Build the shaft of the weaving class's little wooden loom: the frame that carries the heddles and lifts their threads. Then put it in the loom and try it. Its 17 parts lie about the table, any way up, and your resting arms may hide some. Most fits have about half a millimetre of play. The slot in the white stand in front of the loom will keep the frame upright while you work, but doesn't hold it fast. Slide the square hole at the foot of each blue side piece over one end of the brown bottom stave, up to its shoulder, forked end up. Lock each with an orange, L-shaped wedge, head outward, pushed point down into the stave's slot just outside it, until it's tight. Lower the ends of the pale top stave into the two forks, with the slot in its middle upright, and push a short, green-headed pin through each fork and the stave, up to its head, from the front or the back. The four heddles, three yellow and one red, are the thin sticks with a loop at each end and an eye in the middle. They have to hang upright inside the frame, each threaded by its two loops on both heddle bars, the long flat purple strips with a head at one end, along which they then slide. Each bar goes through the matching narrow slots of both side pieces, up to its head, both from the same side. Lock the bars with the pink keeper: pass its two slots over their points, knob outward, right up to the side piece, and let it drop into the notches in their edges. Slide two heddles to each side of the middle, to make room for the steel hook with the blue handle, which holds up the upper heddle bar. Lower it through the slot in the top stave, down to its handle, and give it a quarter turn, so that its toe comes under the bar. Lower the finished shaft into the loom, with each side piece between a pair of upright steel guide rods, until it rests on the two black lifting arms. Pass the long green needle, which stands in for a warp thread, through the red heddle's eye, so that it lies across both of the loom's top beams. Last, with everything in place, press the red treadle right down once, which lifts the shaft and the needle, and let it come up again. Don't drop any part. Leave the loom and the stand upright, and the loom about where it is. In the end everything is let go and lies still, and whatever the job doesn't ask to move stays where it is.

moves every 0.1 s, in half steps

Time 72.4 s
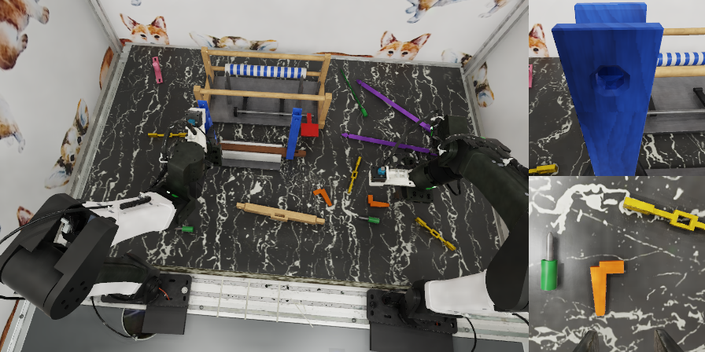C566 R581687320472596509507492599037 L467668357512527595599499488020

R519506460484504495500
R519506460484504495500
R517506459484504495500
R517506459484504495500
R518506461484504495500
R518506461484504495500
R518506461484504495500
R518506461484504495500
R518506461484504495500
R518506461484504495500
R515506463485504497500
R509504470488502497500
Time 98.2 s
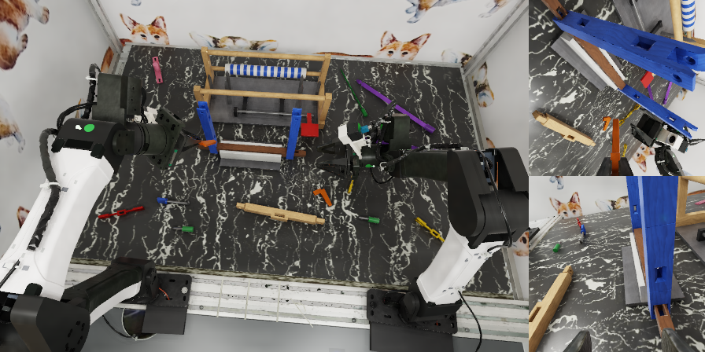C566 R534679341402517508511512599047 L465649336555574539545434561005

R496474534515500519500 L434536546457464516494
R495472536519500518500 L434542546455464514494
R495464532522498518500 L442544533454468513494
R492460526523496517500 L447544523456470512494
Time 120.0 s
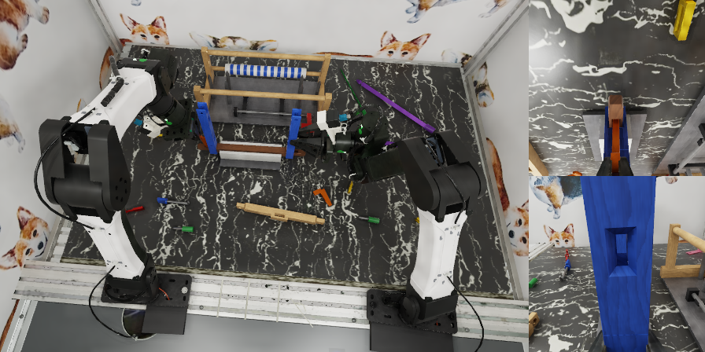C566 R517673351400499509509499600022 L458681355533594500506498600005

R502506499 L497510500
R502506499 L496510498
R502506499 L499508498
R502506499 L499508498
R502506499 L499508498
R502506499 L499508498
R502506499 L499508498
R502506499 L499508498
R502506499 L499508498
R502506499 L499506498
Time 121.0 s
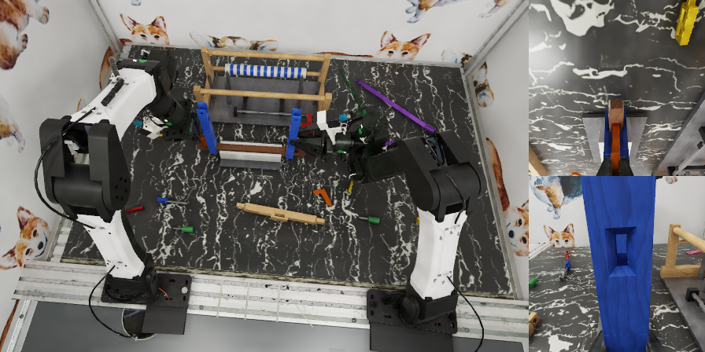C566 R517673351400499509509499600022 L458682355533594500505498600005

R502506499
R502506499
R502506499
R502506499
R500504500 L499508498
R500502500500500500490 L499514498497502502494
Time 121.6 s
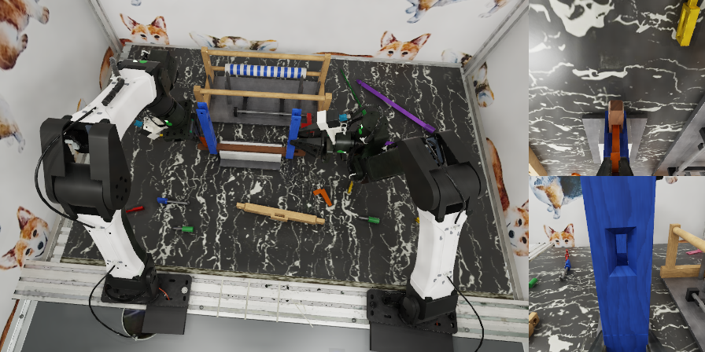C566 R517673351400499509509499600022 L458682355533594500505498600005

L498516501
L500514503
L497514500499502506495
R500504500 L494516499499502508494
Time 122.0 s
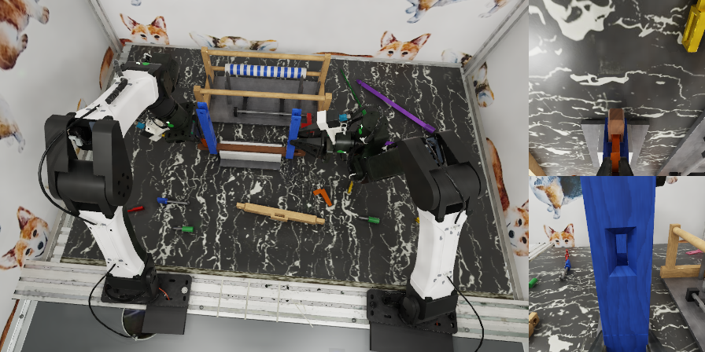C566 R517673351400499509509499600022 L459685355534594498505500600005

R500504500 L490522497497502510494
R500506500497500500490 L489526496496502511494
R500506500 L488530494497502512494
R500506500 L485536491495502514494
R500508500 L483542488492502516494
R500508500 L482548484491502517494
R500508500 L480554480489502519494
R500510500494500499490 L478560479488502520494
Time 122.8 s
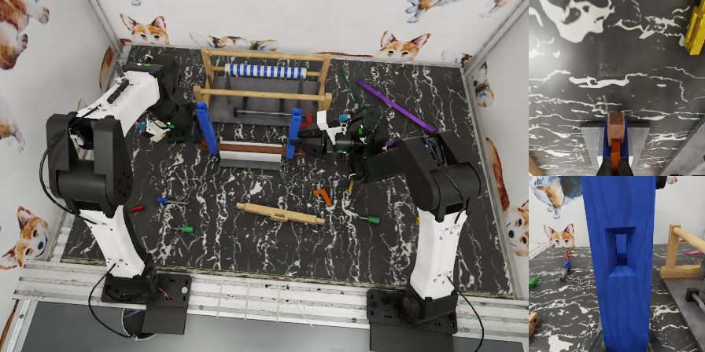C566 R517673351400499509509498600022 L459686355534594498505500600005

R500510500 L477560477488502520494
R500500500500500500490 L500500500500500500494
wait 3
L502502499500500500530
L502502499500500500530
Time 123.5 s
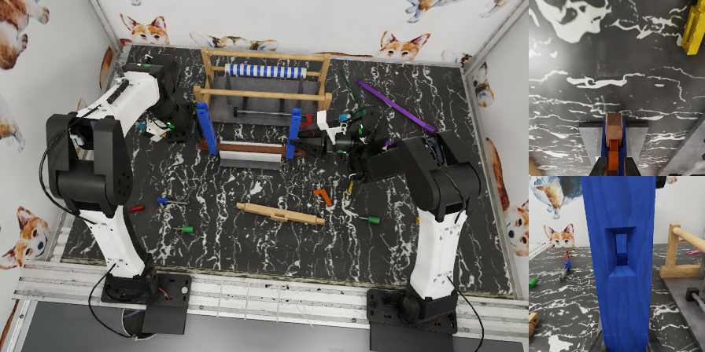C566 R517673351400499509509499600022 L459686356534594499505499600023

L502502499500500500522
L501502494
L501502494
L499502493
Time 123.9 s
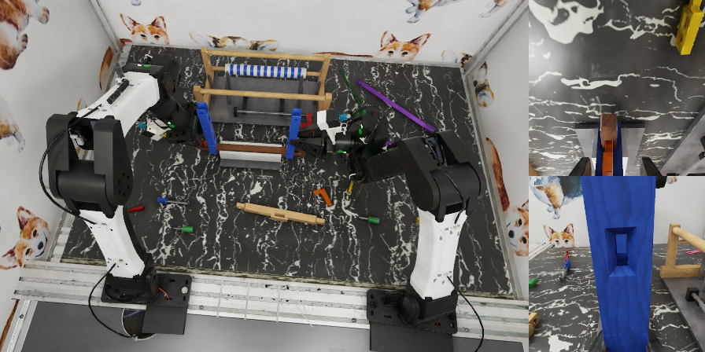C566 R517673351400499509509499600022 L459686357534594500505498600034

L498496497497502502500
L493490501500502503500
R500500500500500500530 L489478496497502502500
R500500500500500500530 L487464493
R505494496503498500525 L484444489498506501500
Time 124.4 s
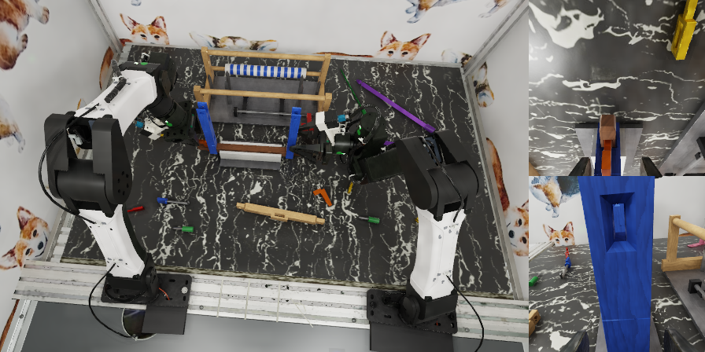C566 R517676351400501510510504599050 L457685357534594500505498600034

R509468493512498503500 L481432485500510503500
R520454490518496504500 L478414474505520506500
R529450488521494504500 L476400463511528507500
R525446490522494506500 L481412462511524507500
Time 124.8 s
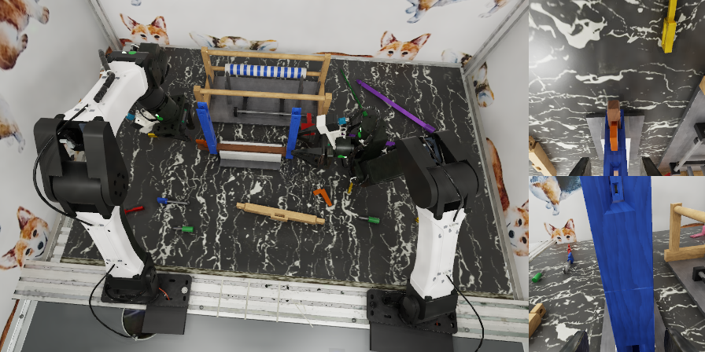C566 R519679350401502510510508599051 L454677356532595499511497599034

R535440496521496504500 L483404455515530506500
R540438497518498504500 L485404451516534505500
R532438495520498502500 L488422459514530505500
R535422516518510501500 L490416455516532505500
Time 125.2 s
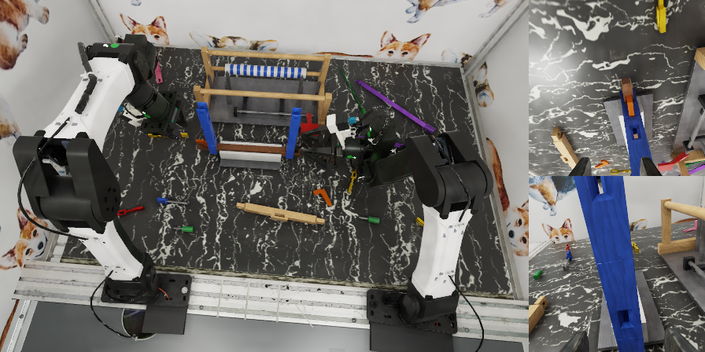C566 R526679351401503513513511599051 L451667351531595501524491597034

R535410536516522498500 L491416449518538507500
R542398544512530496500 L501416443519546505500
R544394544508534494500 L511416443522552506500
R551400539503538490500 L521426448521556507500
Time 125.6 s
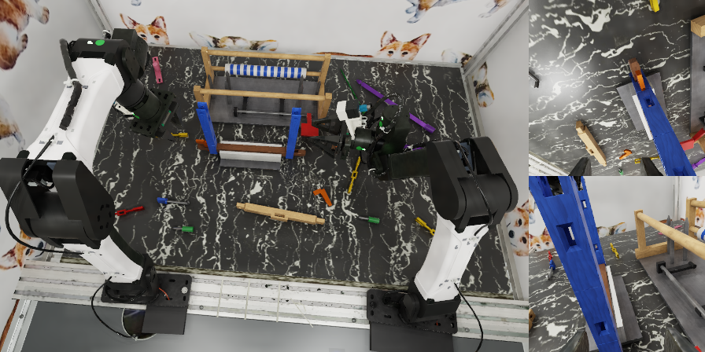C566 R531671356404507526527513595051 L451658345530595503542484589034

R553408535497540487500 L523436454521556507500
R554412524493540485500 L528444458519558505500
R556414517492540483500 L528448461519558505500
R561420506491538479500 L529450462521558504500
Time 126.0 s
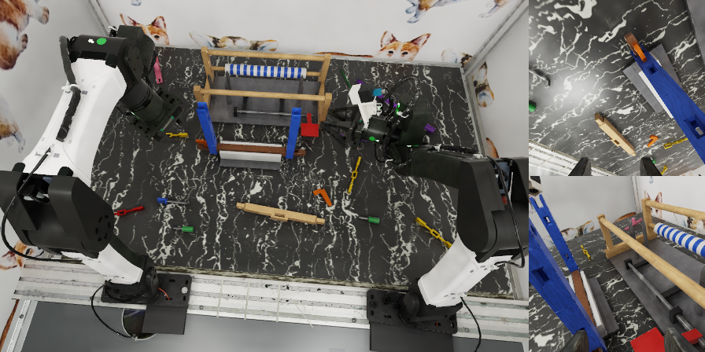C566 R539663360412519544547519586051 L455654341529596502563479574034

R563426497490538477500 L531450465522558506500
R567434486489538476500 L531452465521558504500
R570436479490538475500 L533454467521558504500
R573444466490536475500 L532456470521558504500
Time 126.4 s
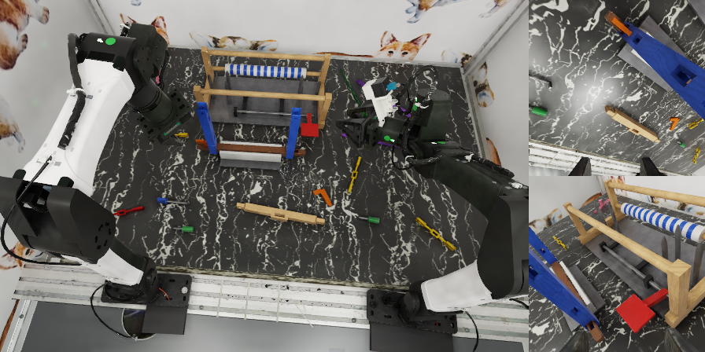C566 R549660357426537556565523572051 L460651338529596501581475553034

R575452460489536473500 L534458469521560504500
R576460451488534474500 L535458470522558503500
R577468445486534473500 L534460469521558501500
R555468460495524481500 L523462474518542501500
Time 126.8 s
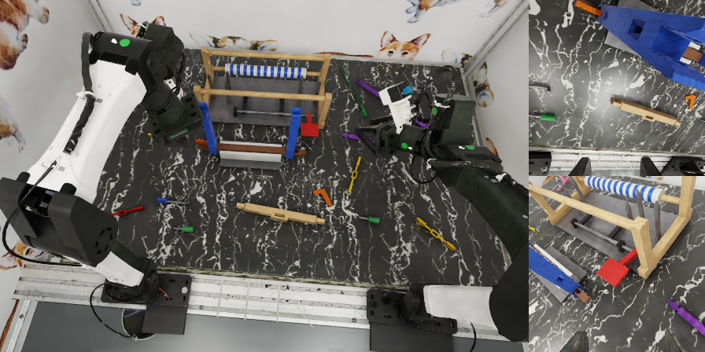C566 R560660349443555561580522556051 L466649335528596499592474529035

R554468458495524481500 L523466477516542501500
R558468455495526481500 L526468478516546501500
R550464464501520484500 L522470480516538501500
R556460461502522483500 L527474479513542500500
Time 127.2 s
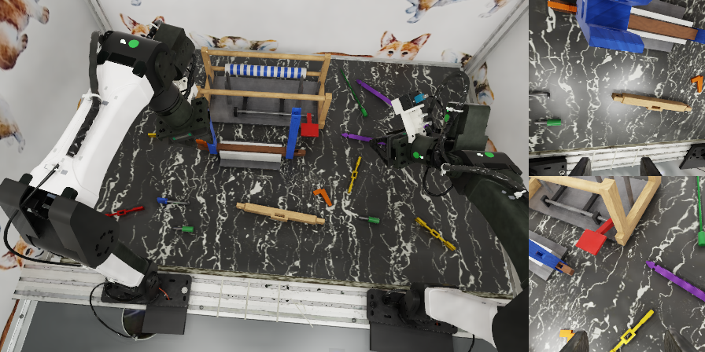C566 R569661342456567560588519544051 L469648333527596498596473510035

R561464458501524482500 L528480481511544501500
R550462466503522485500 L526480482511538501500
R553460461504524482500 L528482481511540501500
R557464456501524482500 L528484481511542501500
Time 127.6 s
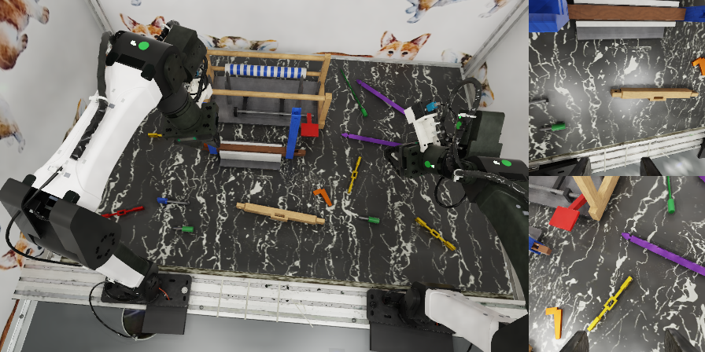C566 R577662335470576558594514532051 L473647331526596497596473492035

R551464465503522485500 L525482483510538500500
R555464460504524482500 L528482481510540500500
R554464453502524480500 L530482479512544499500
R546462462507520482500 L528482481510538500500
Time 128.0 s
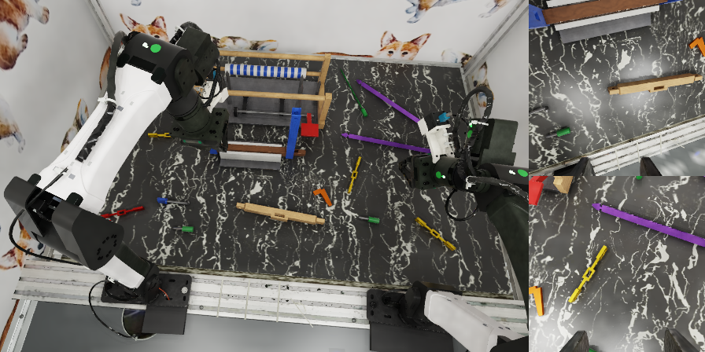C566 R585662326484583554598507519051 L477647329526597496593474474035

R540462467508518484500 L530482479512542499500
R531466471507514487500 L531482478512546499500
R522466483511510491500 L538482473513554500500
R513462497515506493500 L542482472514558499500
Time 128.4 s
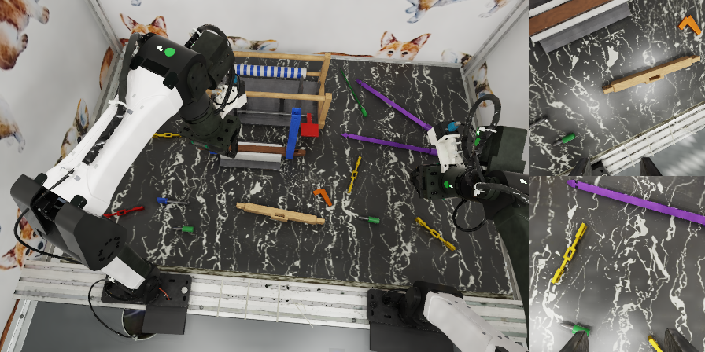C566 R589663320492587549599502512051 L483646326525597494585475454035

R506460508519502495500 L540484474514558499500
R504460515522500498500 L538484473514558499500
R502458519522500498500 L537484476514558499500
R500456520524500499500 L539484475514558499500
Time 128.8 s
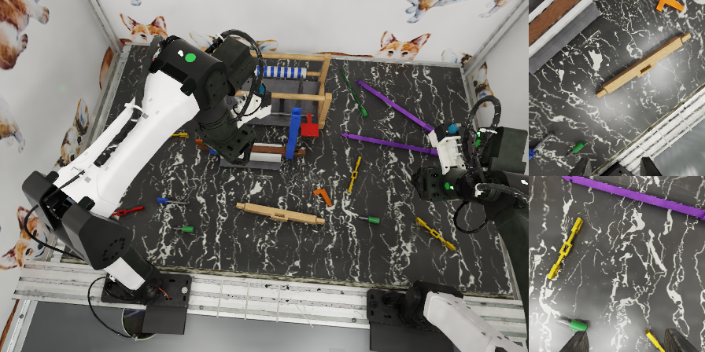C566 R590663319493588548599501512051 L489646323524597493569478431035

R500456520524500499500 L539486475513558497500
R500456520524500499500 L538488473513558497500
R500456520524500499500 L539488475513558497500
R500456520524500499500 L539488475514558499500
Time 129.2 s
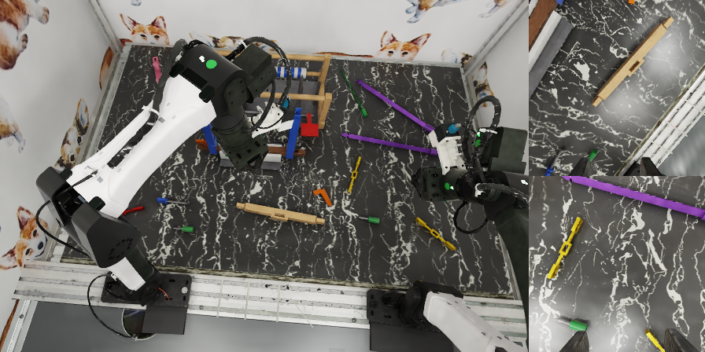C566 R590663319494588548599501512051 L495646320522597491548481414035

R500456520524500499500 L541488478514560499500
R500456520524500499500 L540490477513560497500
R499460521523500500500 L540492479513558497500
R499470518516500501500 L540494479513558497500
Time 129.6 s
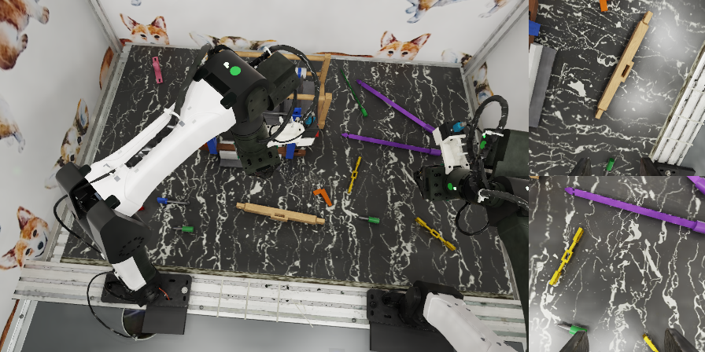C566 R590660320495584554599499512051 L502647317520598490523486404035

R499484516510500503500 L542494480514558499500
R497488512507498502500 L544496481514560499500
R497488512507498502500 L545500483513560500500
R499488511507500502500 L545502486513560500500
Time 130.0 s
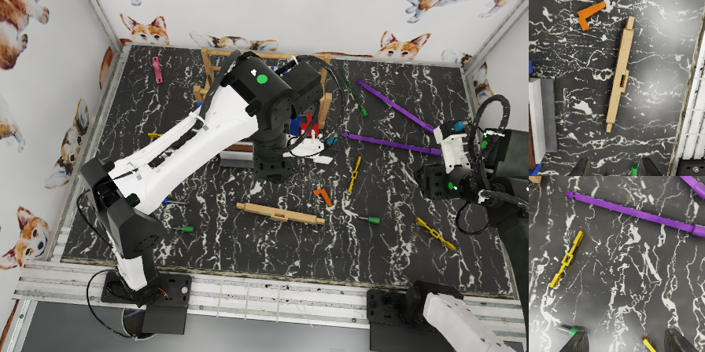C566 R590659320495584554599499512051 L510649315517598491496491400035

R499490511507500502500 L546506487513558500500
R499490511507500502500 L546510487513558500500
R497490510 L549514492513558500500
R497490510 L555518495513560500500
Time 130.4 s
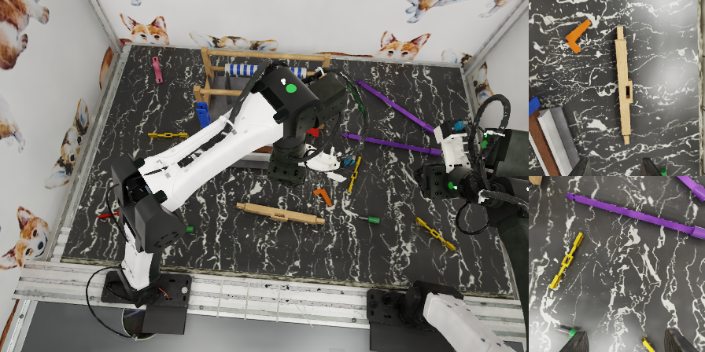C566 R590659320495583555599499512051 L517653314513599491470495405035

R497492510 L561526503514560499500
R497492510 L566532507516560501500
R497492510 L565540512516558501500
R498492507 L565546515515558503500
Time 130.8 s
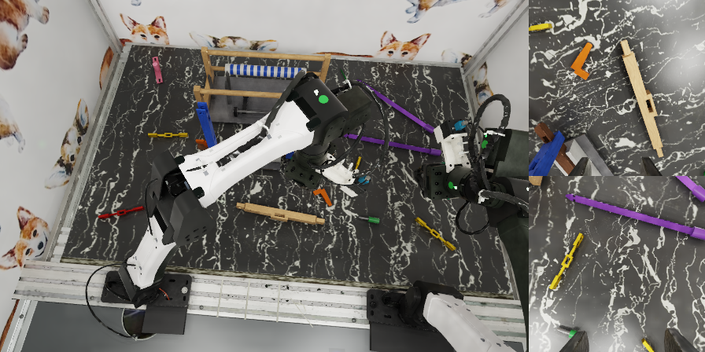C566 R590659321495583555599499512051 L527661316508599494446499416035

R498492507 L546530510511544501500
R498492507 L545534508511544501500
R498492507 L545538506510546503500
R499494506 L542528502508540501500
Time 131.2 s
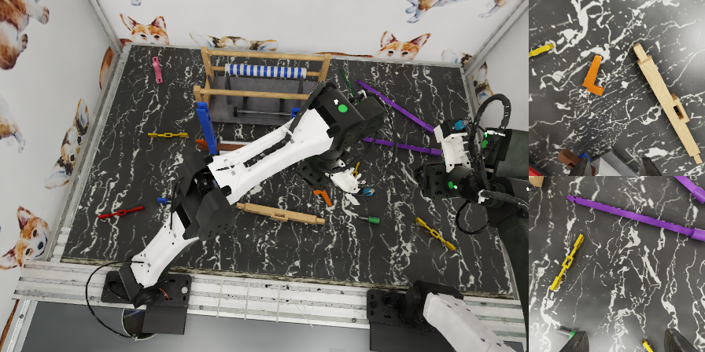C566 R590659321494583556599499512051 L534669319505600497430501428035

R499494506 L544542501508542504500
R499494506 L540546499509542505500
R498494504 L536538497508538504500
R498494504 L538534493507540502500
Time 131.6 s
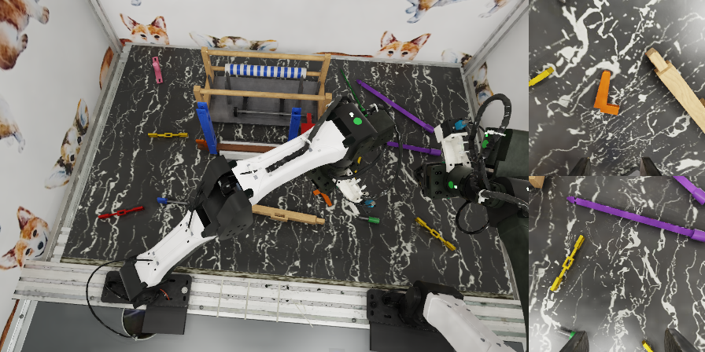C566 R590659321494583556599499512051 L539679320501600499419500441035

R498494504 L537526492506538498500
R498494504 L537518492505536496500
R498494504 L529512488505530496500
R498494504 L521512488503522498500
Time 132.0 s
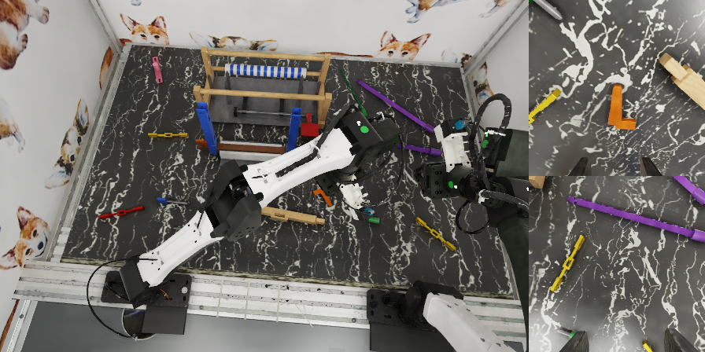C566 R590659321494583556599499512051 L543683320501600501412502453035

R498494504 L513512487500514500500
R498494504 L506516485498510501500
R500496503 L503518485498508504500
R500496503 L505520484498508504500
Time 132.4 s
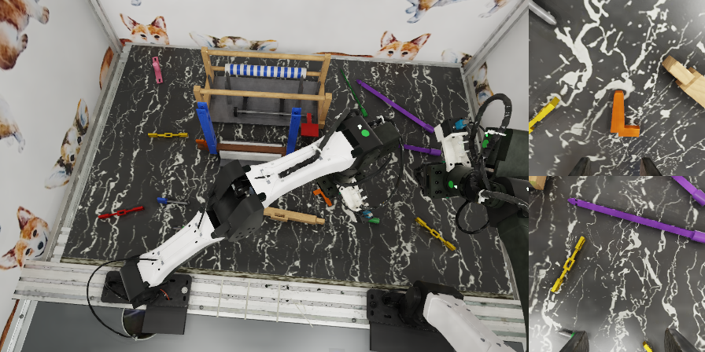C566 R590658321494582556599499512051 L544686320501600501410501456035

R500496503 L506514485498508501500
L507514482498508501500
L504512482498506501500
L505502484498506501500
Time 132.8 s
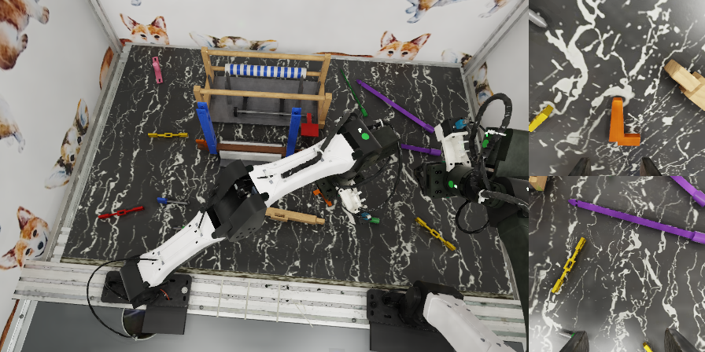C566 R590658321494582557599499512051 L543689320500600500410500456035

L506494485
L506490485
L506490485
L505492486
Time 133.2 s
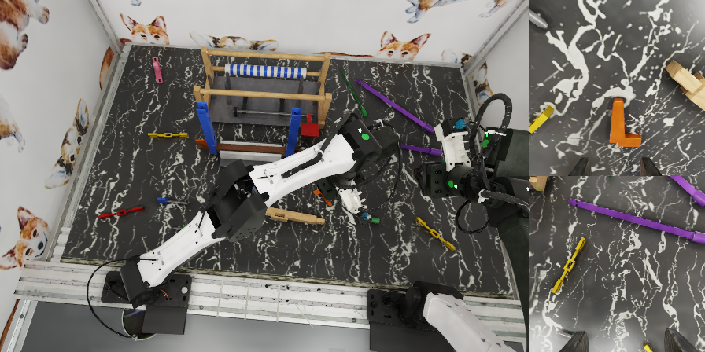C566 R590658321494582557599500512051 L544689320500600501410500456035

L505492486
L503494485
L502494483
L502494483
L502494483
L502494483
L502494483
L502494483
L502494483
L502494483
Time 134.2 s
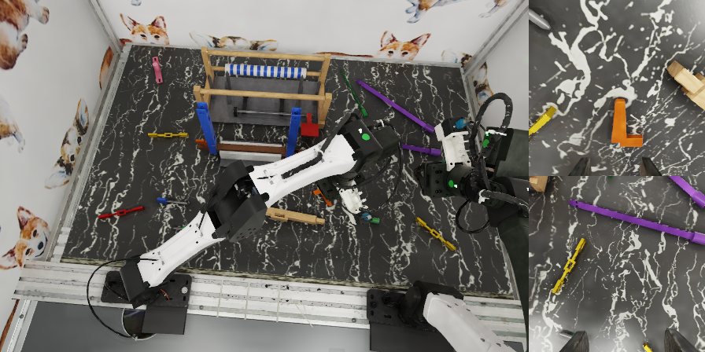C566 R590658322494582557599500512051 L544689320500600501410500457035

L502494486
L501494492
L499496496
L497500500
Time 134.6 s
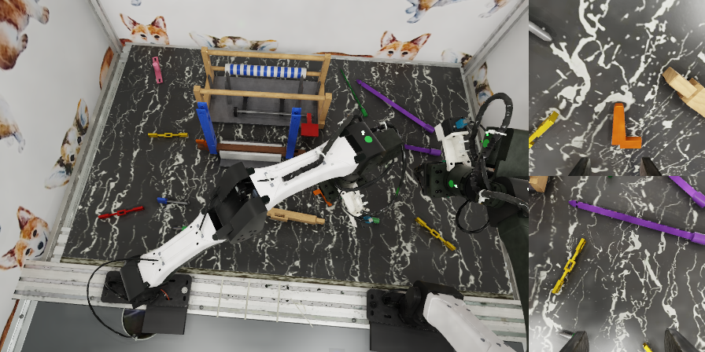C566 R590658322494582557599500512051 L545688318500600501409500459035

hold
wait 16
L503484500502500496500
L504470502502500493500
L508474504503500490500
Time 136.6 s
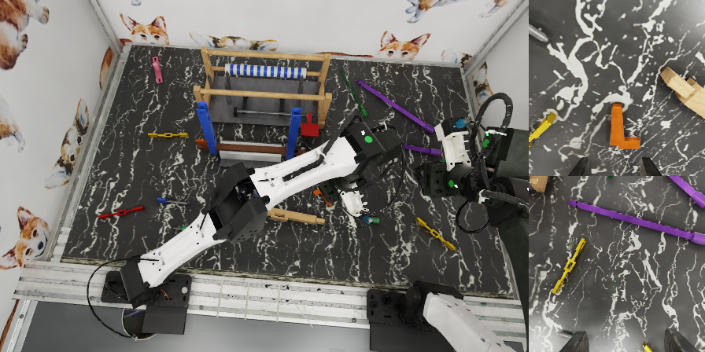C566 R590658322494582557599500512051 L544688318500600500409500459035

L512480506505500486500
L512494506505502486500
L512504506506502488500
L516504508506502485500
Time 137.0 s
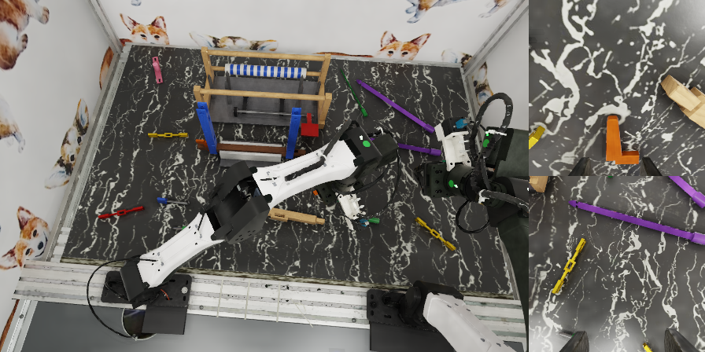C566 R590658322494582557599500512051 L544693318499600500409499460035

L520504510506500485500
L519490508506500485500
L516488508506500488500
L511492504504500492500
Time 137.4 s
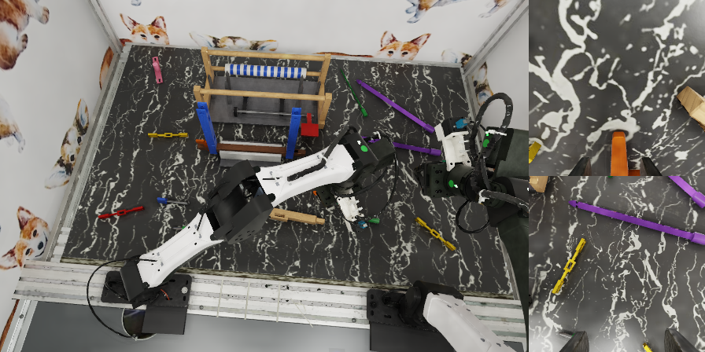C566 R590658322494582557599500512051 L545697318500600500408501460035

L504494502502500493500
L503498500502500496500
L500500500
L503498500500500497500
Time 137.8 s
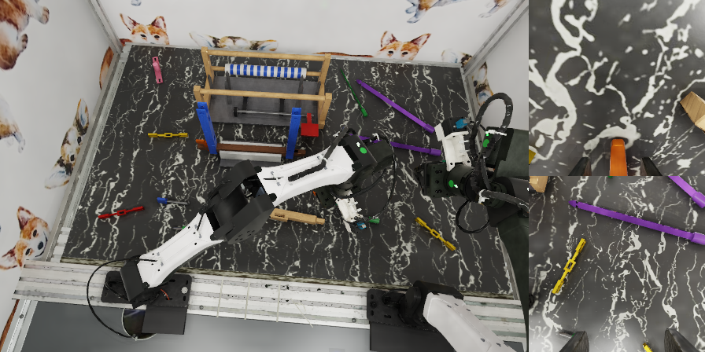C566 R590658322494582557599500512051 L545699318500600500408500460035

L500504500
L499506498
L499506498
hold
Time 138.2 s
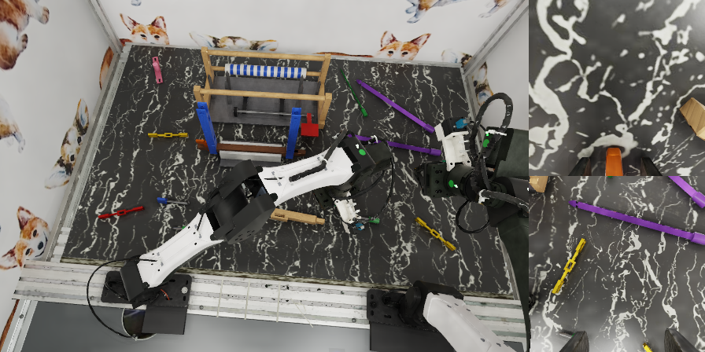C566 R590658322494582557599500512051 L544701318499600500408499460035

L503494500
L503494500500500497496
L503494500
L503494500
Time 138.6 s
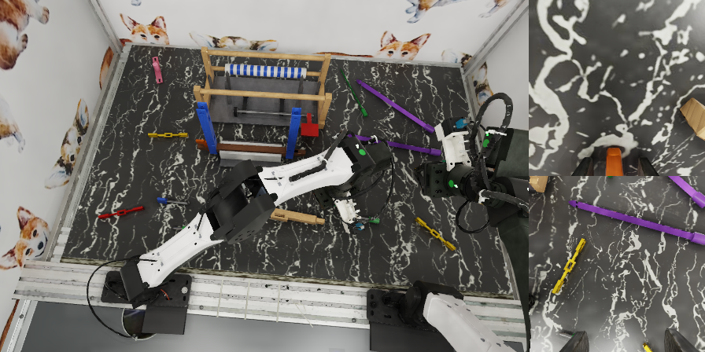C566 R590658322494582557599500512051 L544701318499600500408499460031

L503494500
L503494500
L503494500
L504494502500500497493
L504494502500500497493
L504494502
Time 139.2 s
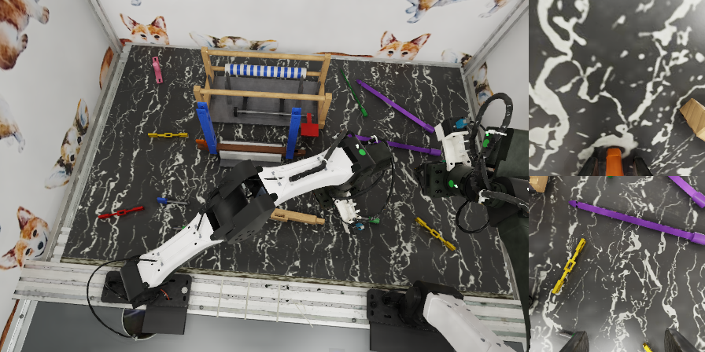C566 R590658322494582557599500512051 L544701318500600499408499460025

L504494502
L502494503
L502494503
L502494503502500499494
L502494503502500499494
L502494503
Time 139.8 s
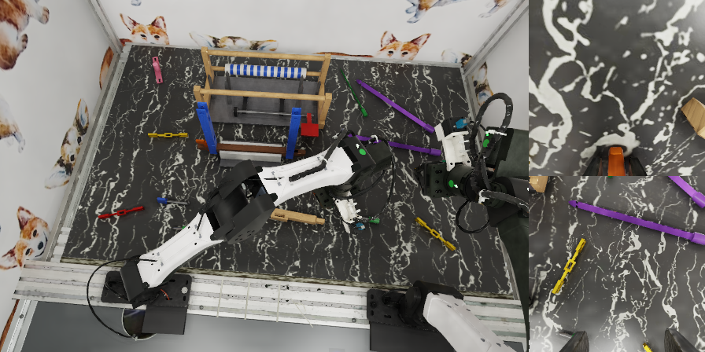C566 R590658322494582557599500512051 L545700318500600499408500460019

hold
hold
hold
L498498501502500499480
L498498501502500499480
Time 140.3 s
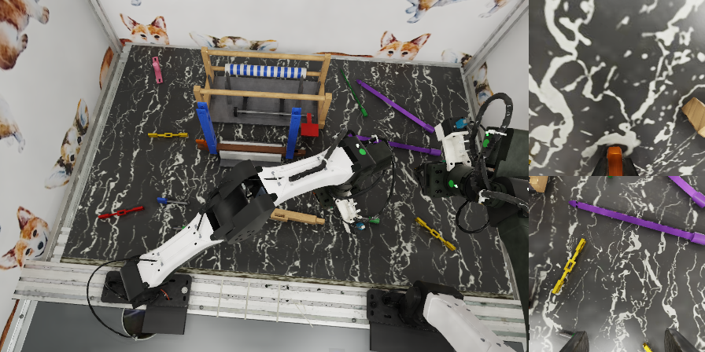C566 R590658322494582557599500512051 L545700318500600500408500460010

L498498501502500499489
L498498501500500500489
L498498501500500500489
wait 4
L502496499
L504496499
L502488499
L499482498498500501490
L496476495
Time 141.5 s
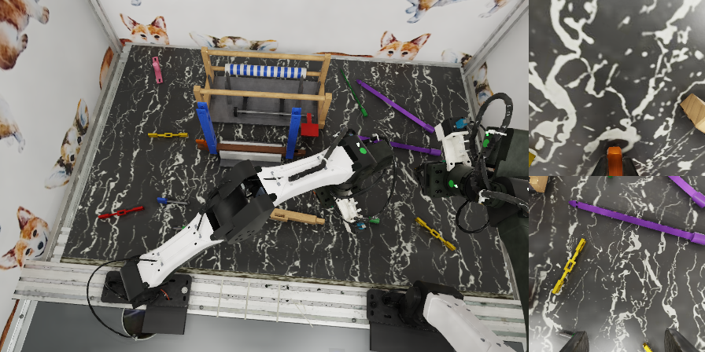C566 R590658322494582557599500512051 L545699318501600500408500460010

L495468496
L495448496497494500490
L495426496499488496490
L496426495498486494490
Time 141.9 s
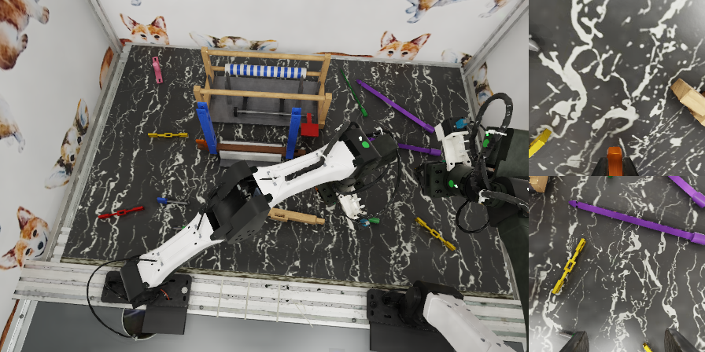C566 R590658322494582557599500512051 L545693318501600500409501459010

L488438491494472495490
L482440486491462495490
L483434485488452491490
L485432487489446489490
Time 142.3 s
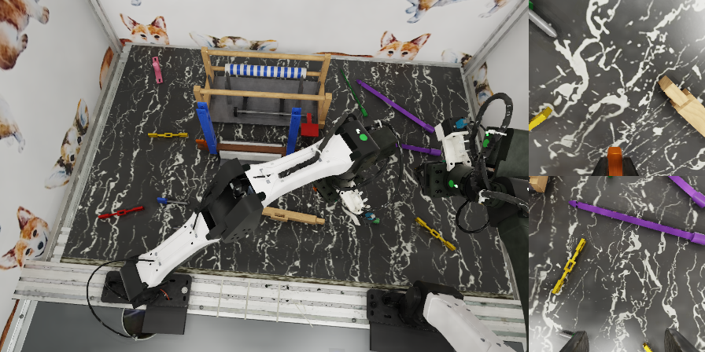C566 R590658322494582557599500512051 L543686317503600496416501445010

L489436486487442487490
L492442486487442487490
L493446488486440488490
L496448488485440487490
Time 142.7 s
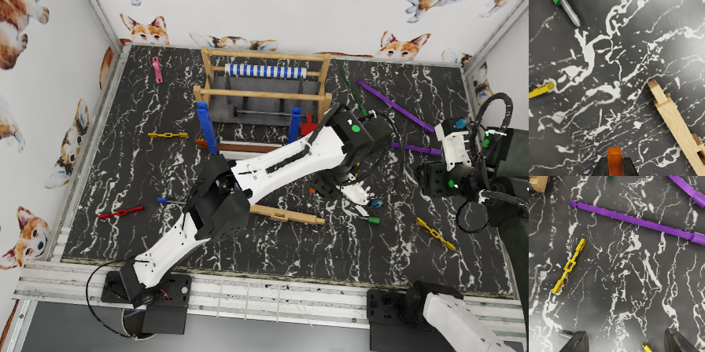C566 R590658322494582557599500512051 L541680316508599492433500425010

R497492502502498499500 L493450488483440488490
R495482506504498499500 L490450487483440488490
R488476504507492492475 L492450486483442488490
R483476501506486485475 L493450485483442488490
